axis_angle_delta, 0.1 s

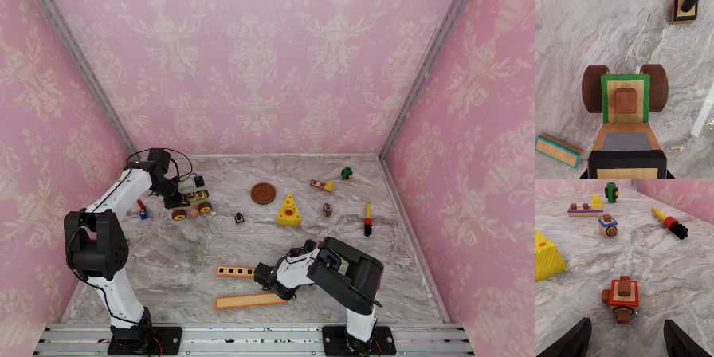R 241 -197 37, 73 -55 -41, -58 -81 7, 69. L 419 246 115, 24 -28 -93, -94 -32 -15, 31. Camera -114 -57 872, 64 1 -77, 0 -100 -1

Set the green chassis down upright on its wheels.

right position: 1.1 0.1 1.9; rotation: -0.19 -0.98 -0.06 7.6
left position: -2.9 0.1 -1.0; rotation: -0.06 1.00 0.05 8.4; gripper: 2.1
